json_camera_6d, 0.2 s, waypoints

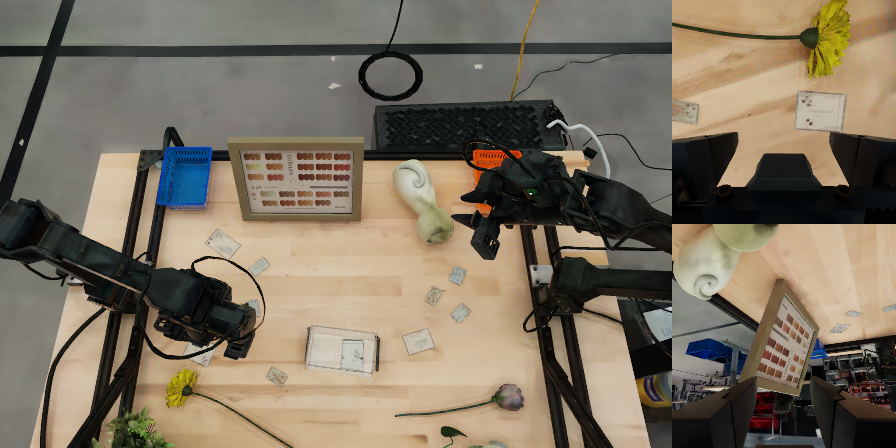R 230 -28 880, -66 -2 75, -43 83 -36, 36. L -244 237 953, -2 56 83, -95 -26 15, 79. Camera 1047, -1 -40 -91
{"right": {"position": [0.230, -0.028, 0.880], "rotation": [0.614, 0.563, 0.552, -0.435, 0.826, -0.359], "gripper": 0.036}, "left": {"position": [-0.244, 0.237, 0.953], "rotation": [-0.303, 0.786, -0.540, -0.953, -0.264, 0.150], "gripper": 0.079}}

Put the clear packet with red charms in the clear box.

{"right": {"position": [0.230, -0.028, 0.880], "rotation": [0.614, 0.564, 0.552, -0.436, 0.825, -0.359], "gripper": 0.036}, "left": {"position": [-0.254, 0.240, 0.962], "rotation": [-0.311, 0.772, -0.555, -0.949, -0.278, 0.146], "gripper": 0.080}}
